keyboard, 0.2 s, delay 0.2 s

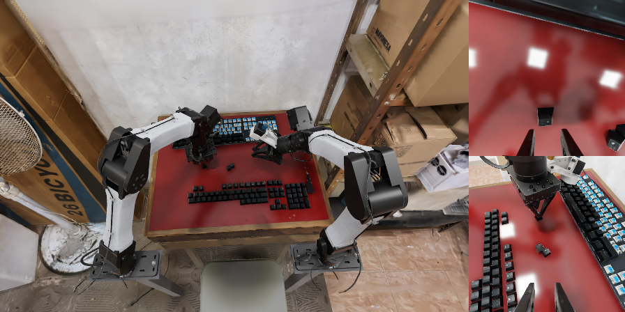R 62 732 490, -80 58 15, 19 1 98, 21. L -124 817 504, 2 100 3, 95 -3 30, 26. Camera 853, -1 84 54, 100 1 0

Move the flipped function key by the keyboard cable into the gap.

R> x1 L> f4 x1
